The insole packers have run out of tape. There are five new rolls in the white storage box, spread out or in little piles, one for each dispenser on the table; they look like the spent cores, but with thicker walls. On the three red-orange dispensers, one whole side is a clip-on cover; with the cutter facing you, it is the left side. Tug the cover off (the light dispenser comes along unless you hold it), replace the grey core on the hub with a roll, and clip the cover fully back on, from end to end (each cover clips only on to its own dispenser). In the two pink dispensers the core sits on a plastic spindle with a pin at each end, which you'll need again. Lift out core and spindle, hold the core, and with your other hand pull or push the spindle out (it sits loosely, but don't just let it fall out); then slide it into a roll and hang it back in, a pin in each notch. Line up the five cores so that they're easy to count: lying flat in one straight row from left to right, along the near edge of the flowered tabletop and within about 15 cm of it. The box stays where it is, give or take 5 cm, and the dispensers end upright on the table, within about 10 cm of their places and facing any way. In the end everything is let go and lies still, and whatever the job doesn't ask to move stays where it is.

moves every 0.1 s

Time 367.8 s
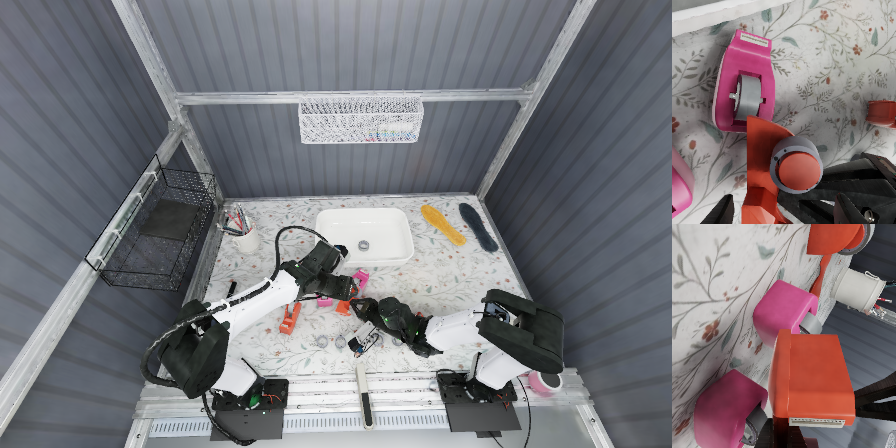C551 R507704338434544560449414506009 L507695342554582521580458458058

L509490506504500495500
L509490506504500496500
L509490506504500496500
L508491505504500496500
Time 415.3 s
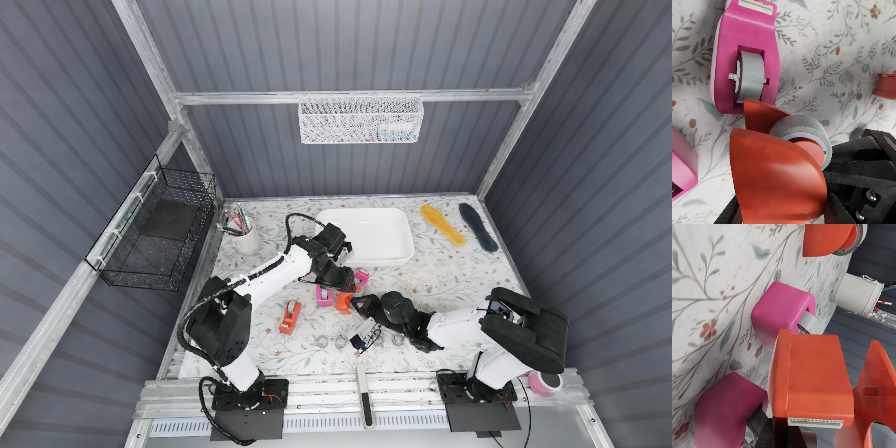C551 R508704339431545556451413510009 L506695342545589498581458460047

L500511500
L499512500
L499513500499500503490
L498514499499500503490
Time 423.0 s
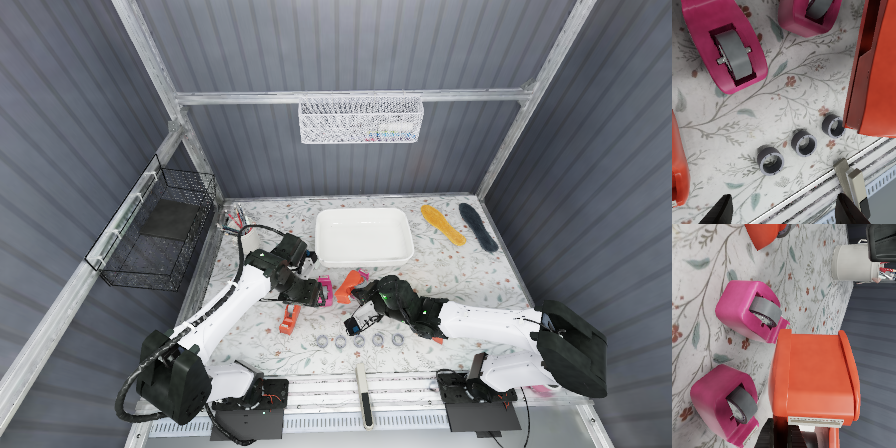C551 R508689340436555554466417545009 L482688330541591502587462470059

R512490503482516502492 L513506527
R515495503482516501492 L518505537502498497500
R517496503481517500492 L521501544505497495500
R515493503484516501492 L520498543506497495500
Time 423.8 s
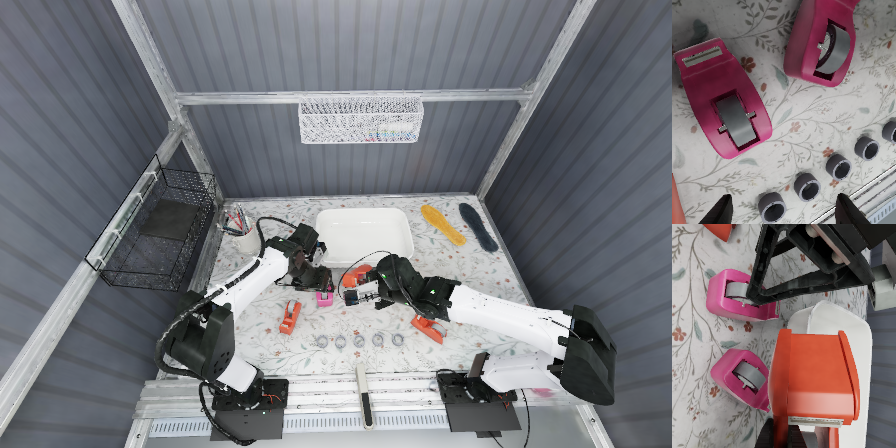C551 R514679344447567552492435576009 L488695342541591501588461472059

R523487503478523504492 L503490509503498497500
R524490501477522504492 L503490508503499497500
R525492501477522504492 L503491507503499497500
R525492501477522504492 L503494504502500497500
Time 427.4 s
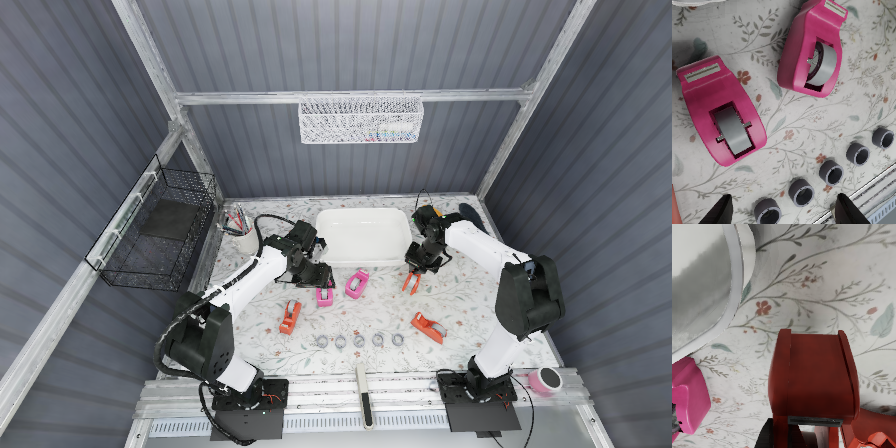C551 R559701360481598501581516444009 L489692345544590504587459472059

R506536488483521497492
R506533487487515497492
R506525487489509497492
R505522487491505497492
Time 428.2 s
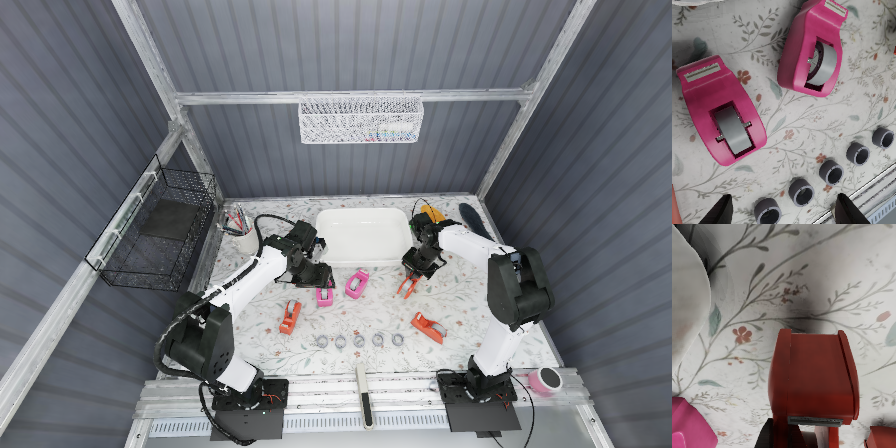C551 R559711361480598498572513431009 L489692345544590504587459472059

R506519486491501497492
R506520485491501497492
R506520485491501497492
R506518484491501496492
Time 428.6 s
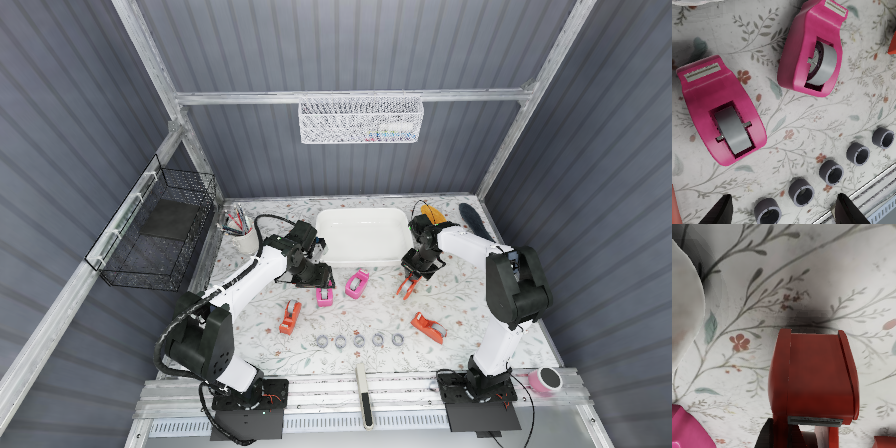C551 R559713361480598498571513431009 L489692345544590504587459472059

R506515484491501497492
R506513484491501497492
R507513484491501496492
R507513483491501496492
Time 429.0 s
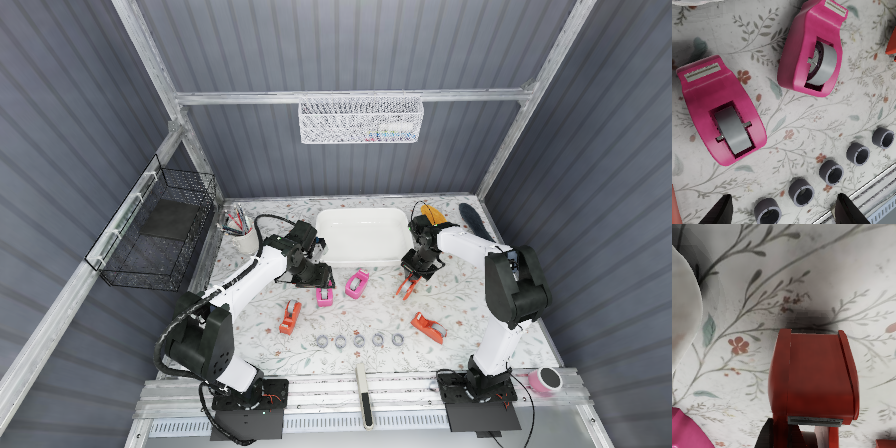C551 R559714361480598497571513431009 L489692345544590504587459472059

R507511484491501496492
R506507487493501497492
R504502492496500498492
R502500496
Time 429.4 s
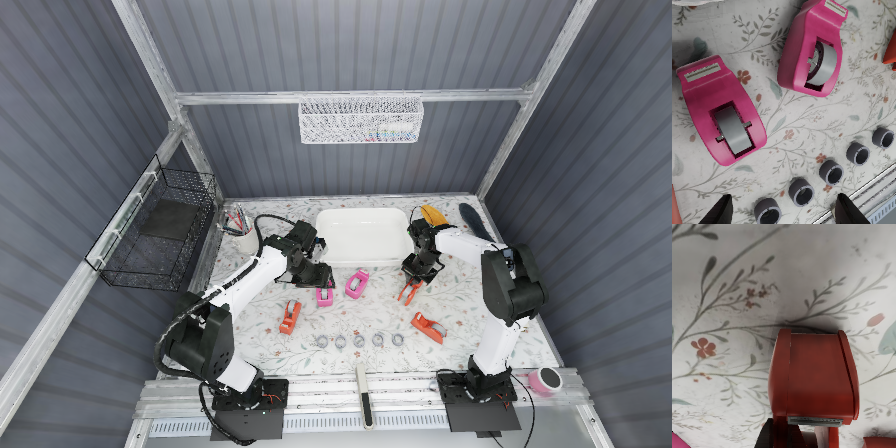C551 R560716357482598491571506430009 L489692345544590504587459472059

R501499498
hold
hold
hold
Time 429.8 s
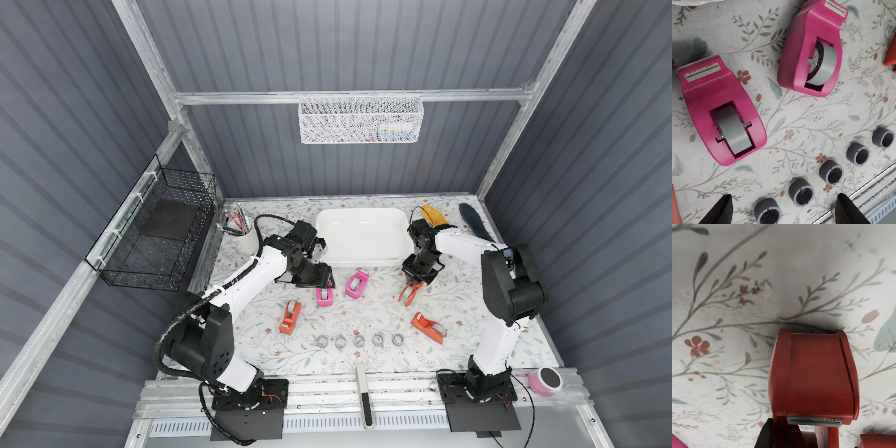C551 R560716356482598490571506430009 L489692345544590504587459472059

hold
R500500501501500500514
R500499501501500500514
R500499501501500500512
hold
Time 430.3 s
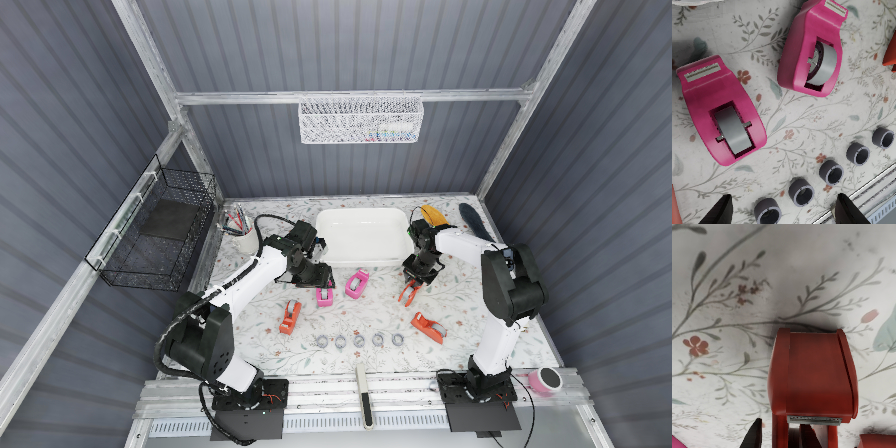C551 R560716356483598490571505430021 L489692345544590504587459472059

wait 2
R501493502
R502487503
R502481504
R502476505
R503478505500499500500
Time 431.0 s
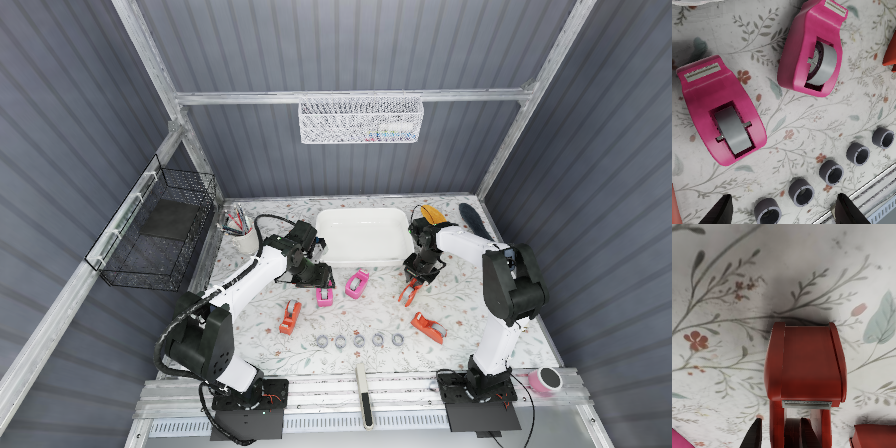C551 R561714356483598489571504429021 L489692345544590504587459472059

R505483501498498500500
R508490497495497500500
R508494495493496500500
R506496495493495500500
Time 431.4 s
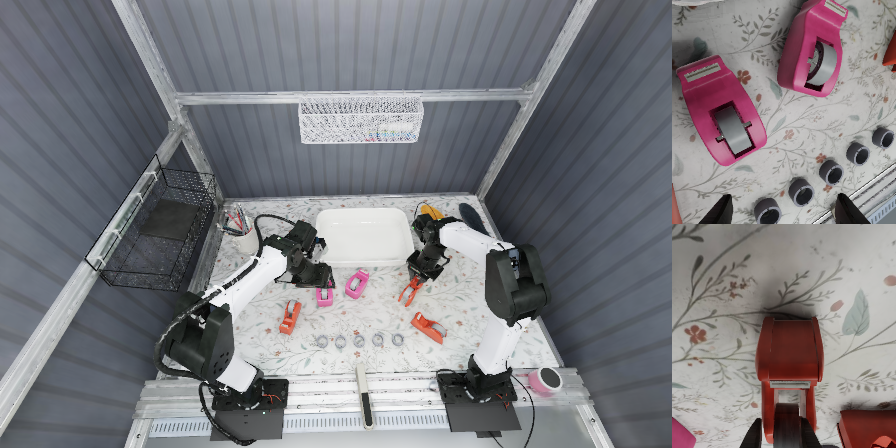C551 R563711356484598486571502430021 L489692345544590504587459472059

R503498497495496500500
R500500497496497500500
R500501498497498500500
R499501500
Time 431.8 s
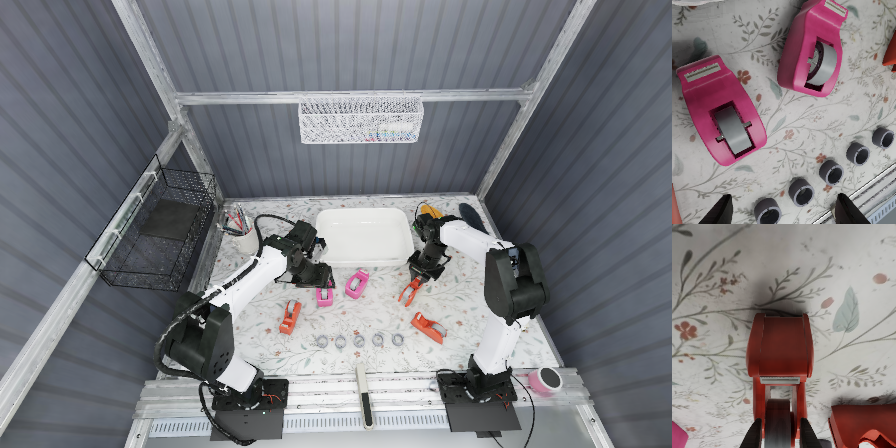C551 R564710355484597483573500431021 L489692345544590504587459472059

hold
hold
hold
hold
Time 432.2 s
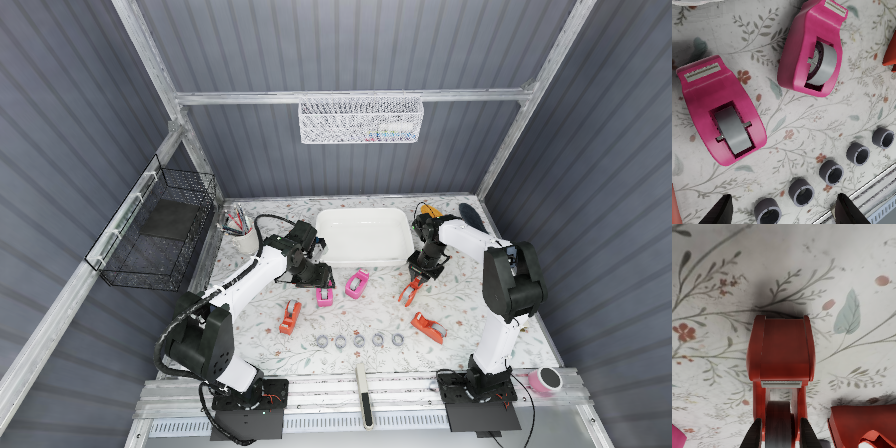C551 R564711355485597481573499432021 L489692345544590504587459472059

hold
hold
hold
hold
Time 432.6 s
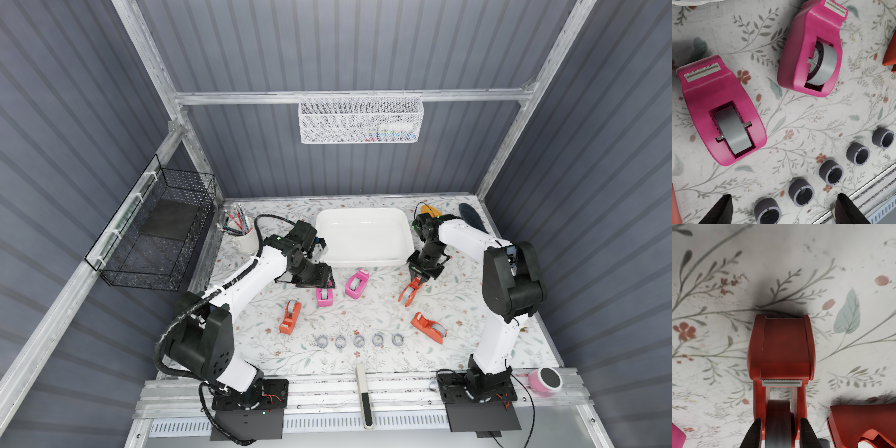C551 R564711355485597481574498432021 L489692345544590504587459472059

R498504500500500501530
R497508500500499501530
R497513500500499501517
R497516500
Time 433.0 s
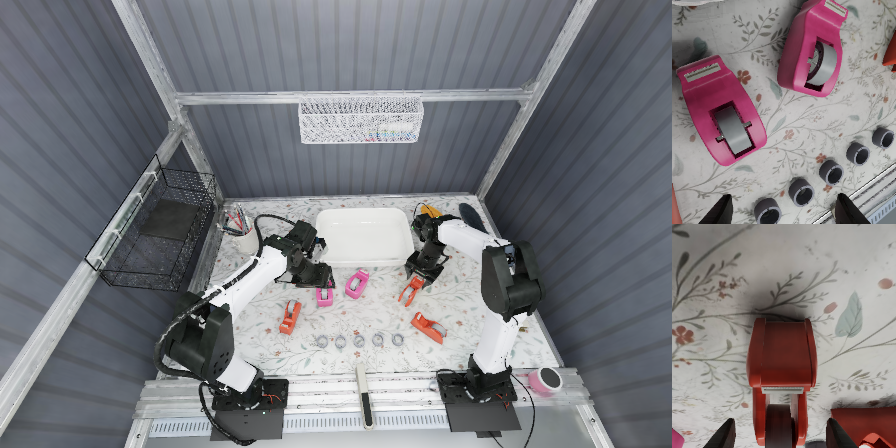C551 R564712355485597480574498433051 L489692345544590504587459472059

R498516499
R498513498
R498512499
R498512499
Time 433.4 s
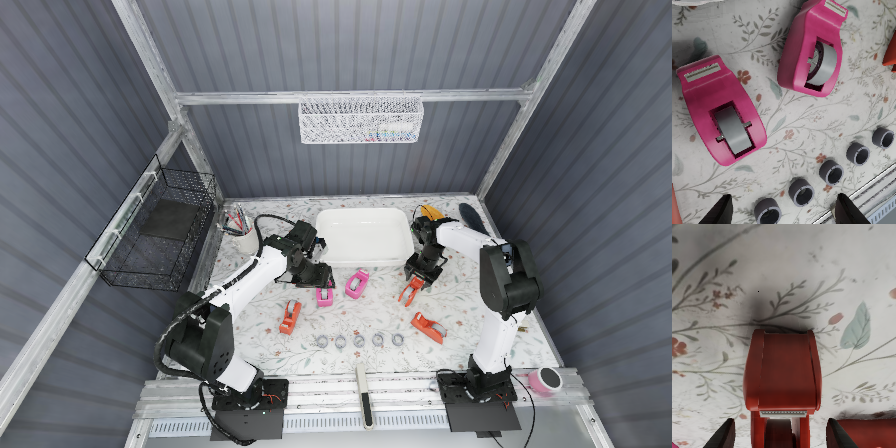C551 R564715355485597480574498433051 L489692345544590504587459472059

R497514498
R497515497
R497513498
R497509498
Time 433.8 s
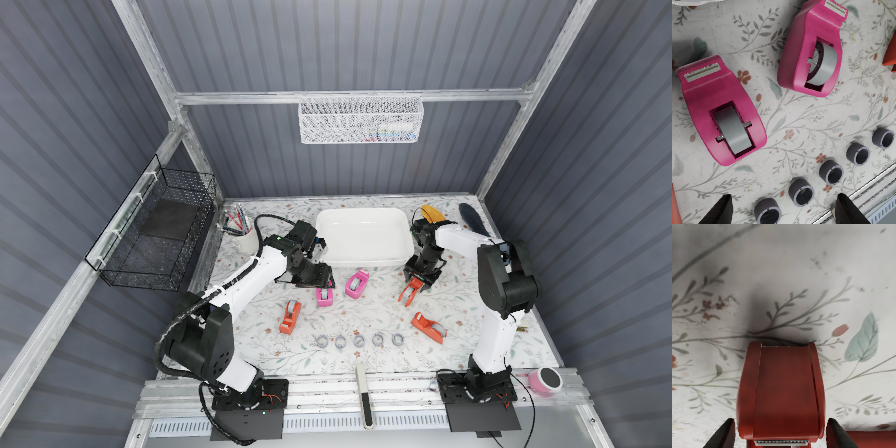C551 R564717355485597480574498433051 L489692345544590504587459472059

R497506499
R497505498
R498505497
R498505497
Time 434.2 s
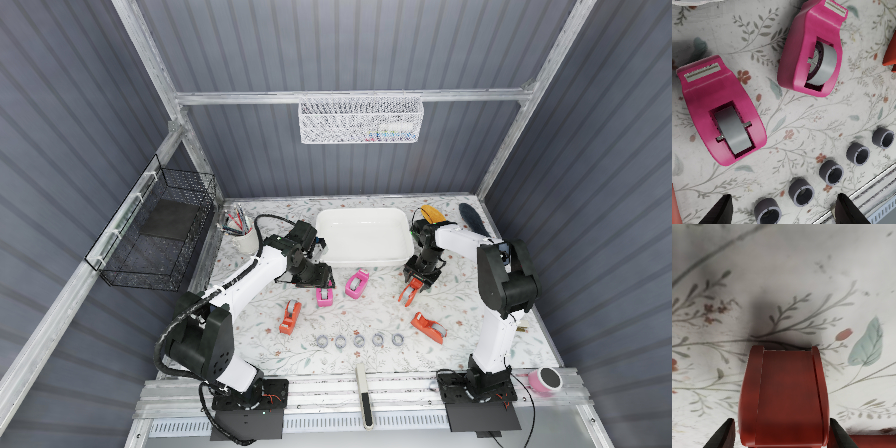C551 R564718355485597481574498433051 L489692345544590504587459472059

R498504497
R498502499
R498500500
hold
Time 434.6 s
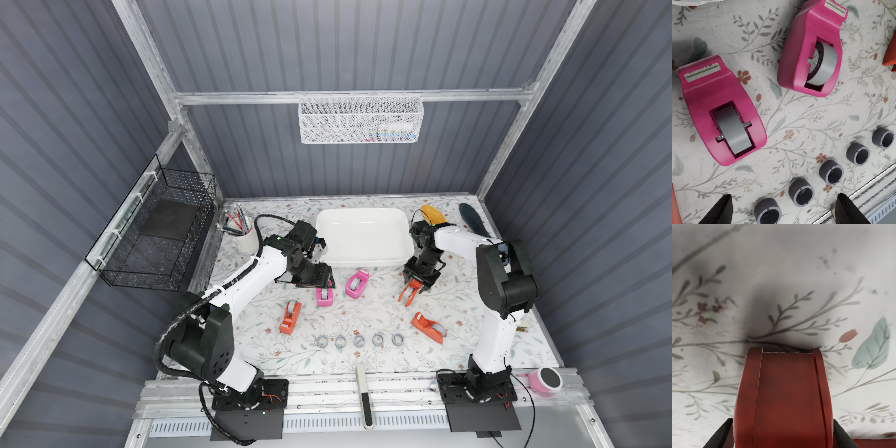C551 R563719355484597481574499433051 L489692345544590504587459472059

hold
hold
hold
R500499500500501499460
R500500500500501499460
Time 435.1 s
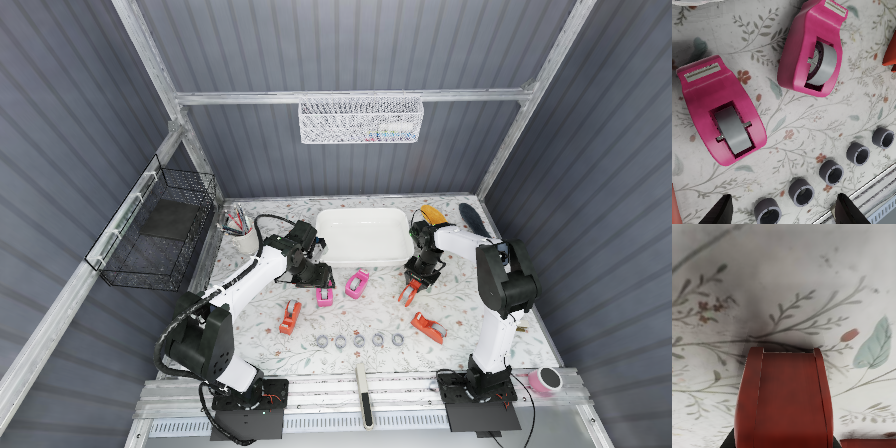C551 R563719354484597481574499433038 L489692345544590504587459472059

R500500500500501500464
R501499500500500500463
R501499500500500500463
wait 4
R501500500501500500514
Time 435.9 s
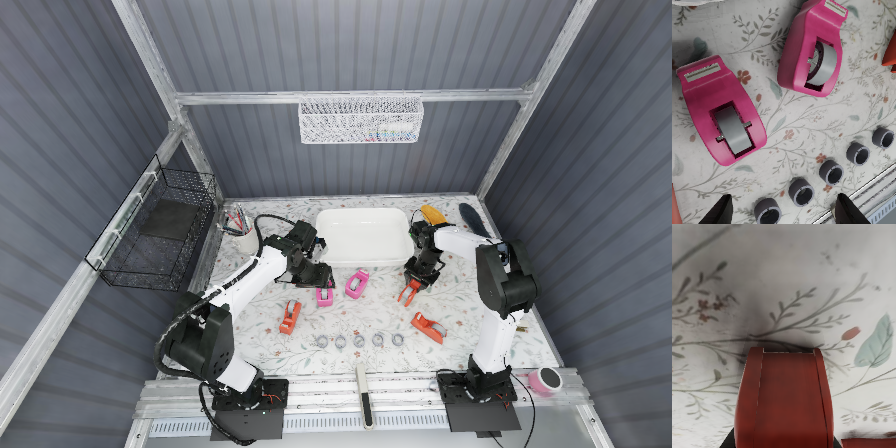C551 R563719354484597481574499433038 L489692345544590504587459472059

R501500500500500500513
R501500500500500500512
R501499502
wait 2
R500492501 L485500501496495501500
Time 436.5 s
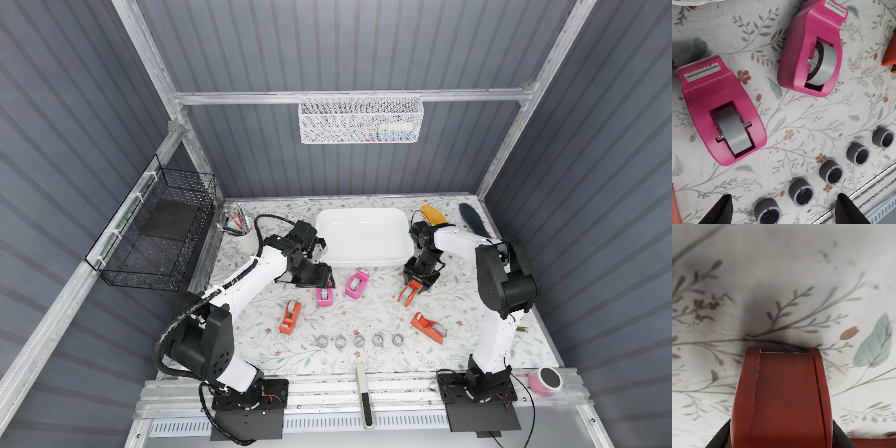C551 R563719354484597480574498433049 L489692345543590504587459472059

R500484501 L470500502493491501500
R500477501 L459500502490487501500
R501472502 L458499500489488500500
R502469502502501500500 L460497497488489499500
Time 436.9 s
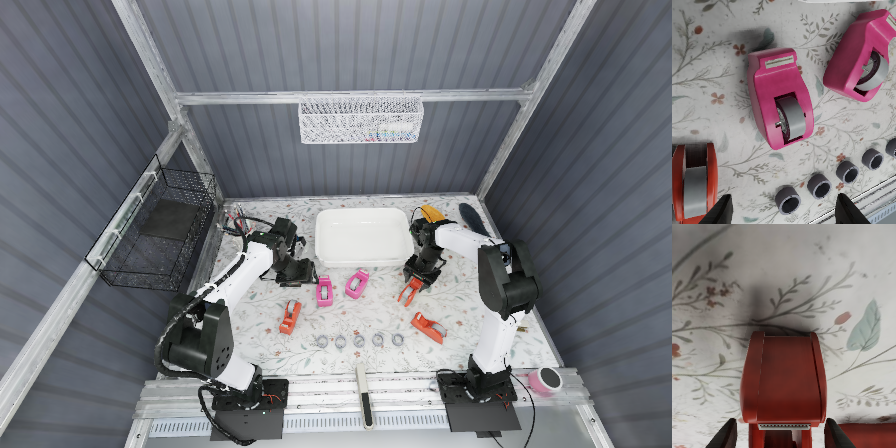C551 R563715354484597480574498433049 L475693347540591504591460490059

R503469500 L461496496488490498500
R502476499 L475498495490494497500
R511476501500505500500 L475501494489495497500
R521473503500509500500 L472503494488495497500
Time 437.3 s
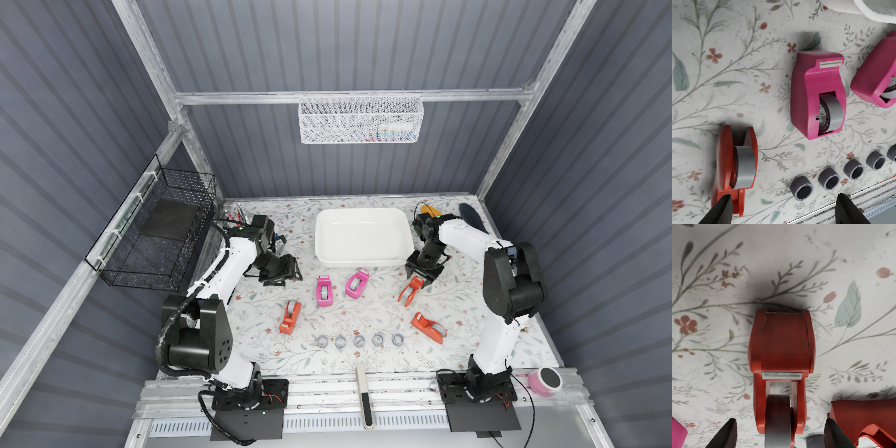C551 R564709355484597481573499431049 L463692348540592502591460503059

R528469506500513500500 L466502496487493497500
R530467507501514500500 L462501497488492498500
R528471506501512500500 L467501495488493498500
R524476503500510500500 L472501494489495497500
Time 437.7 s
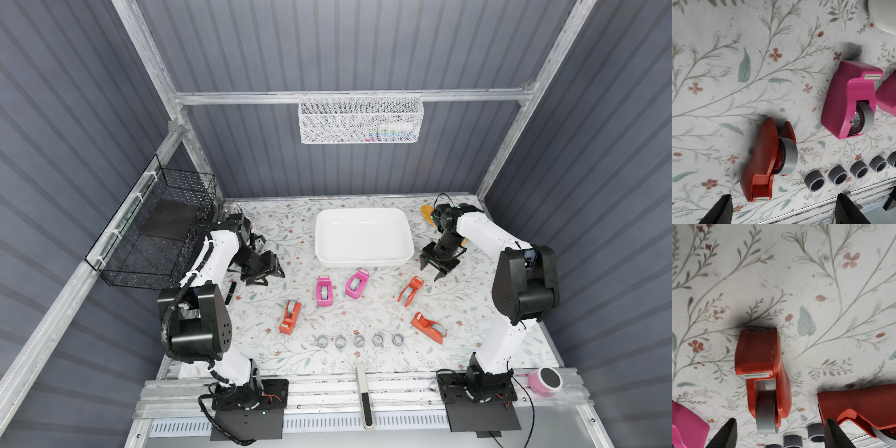C551 R574702358481597484562499422049 L450692350540591499590460517059

R518481501499507500500 L480501493490497497500
R515484501500506500500 L491502493492500498500
R514485502500505500500 L499501492494501498500
R513486502500505500500 L503502493495502498500
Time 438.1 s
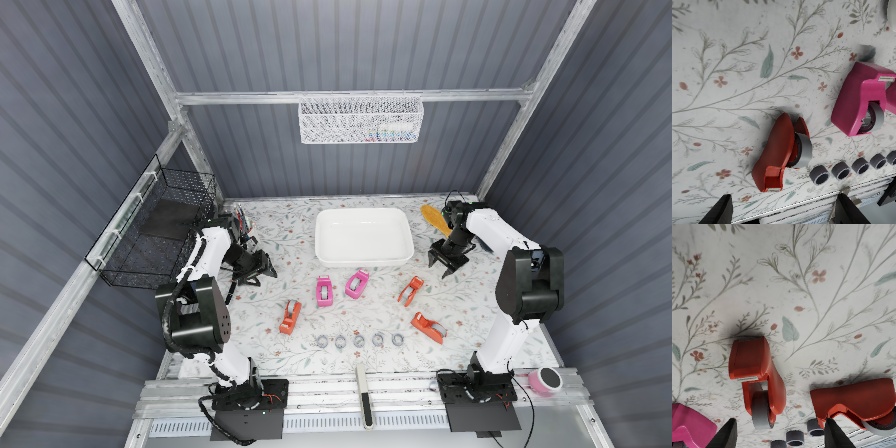C551 R579699358480597484557498418049 L445692350541591496589460521059

R512487502501504500500 L503502494496501498500
R510489502501503500500 L503502495496501498500
R509490501501503500500 L503502495496501498500
R508489502 L502502496497501499500
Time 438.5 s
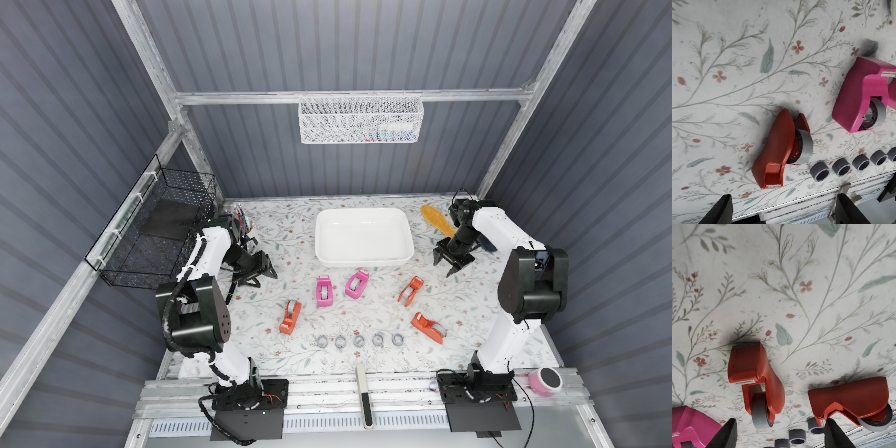C551 R583698359480597485553498415049 L445692349542591494589460521059

R509489503501503500500 L502501498
R507489503
R504491502
R502493501
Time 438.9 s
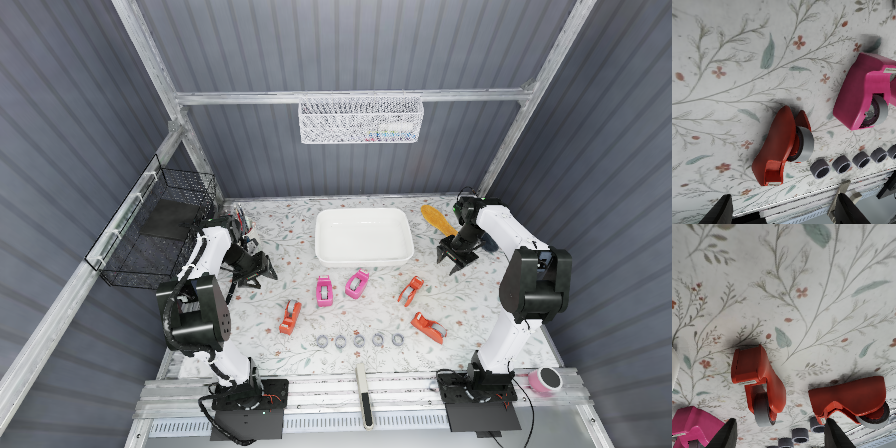C551 R585696359480597486551498414049 L446692348542591493589460522059

R501495500
R501495500
R501495501
R501495501
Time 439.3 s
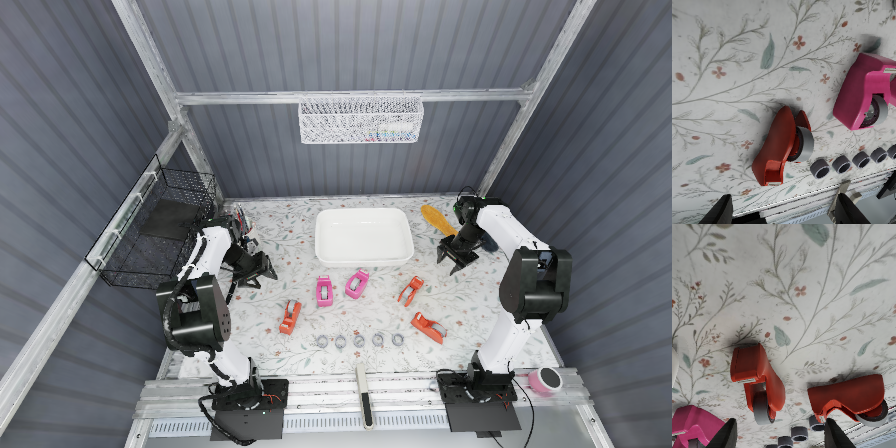C551 R585695359480597486551498414049 L446692348542591493589460522059

R500497501
hold
hold
hold
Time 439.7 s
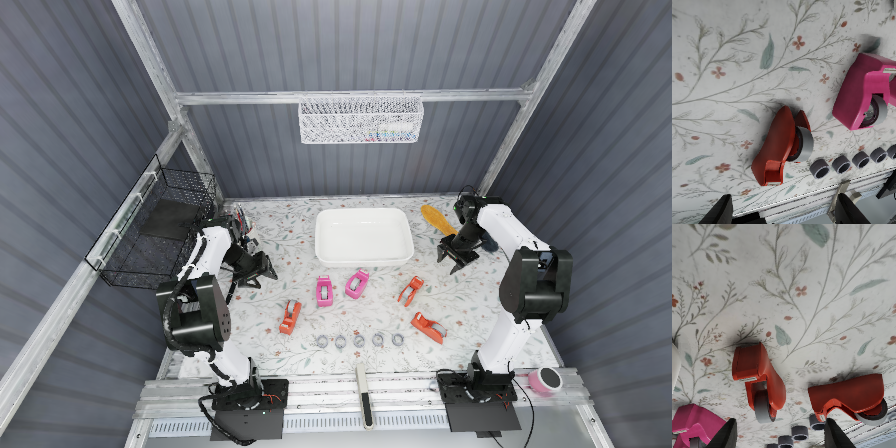C551 R585695359480597486551498414049 L446692348542591493589460522059

hold
hold
hold
hold
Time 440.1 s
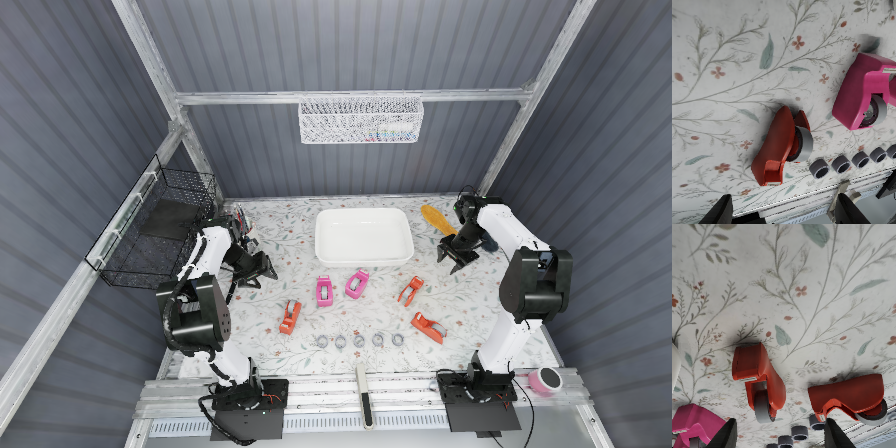C551 R585695359480597486551498414049 L446692348542590493589460522059

hold
hold
hold
hold
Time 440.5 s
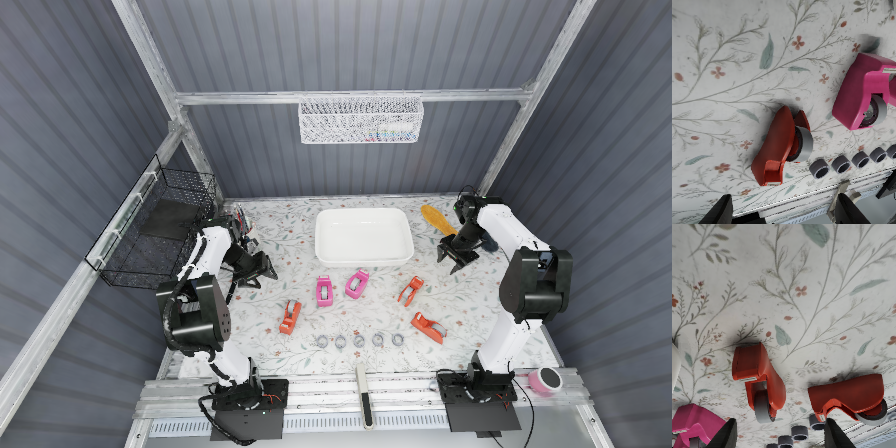C551 R585695359480597486551498414049 L446692348542590493589460522059

hold
hold
hold
hold
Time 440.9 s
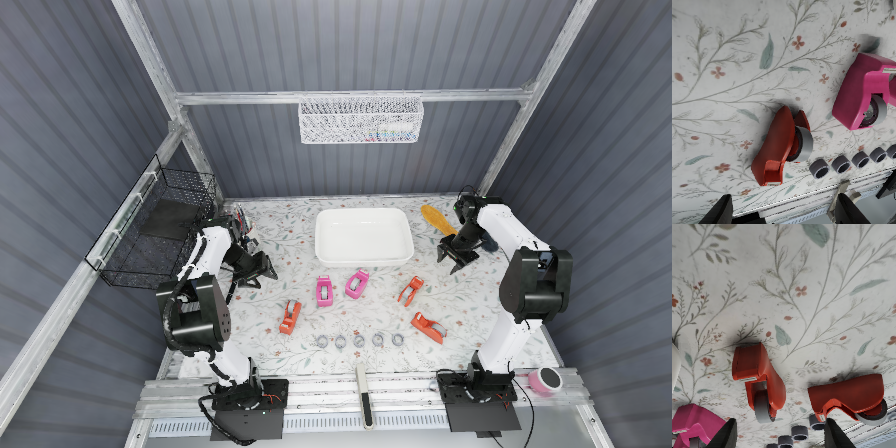C551 R585695359480597486551498414049 L446692348542590493589460522059

done
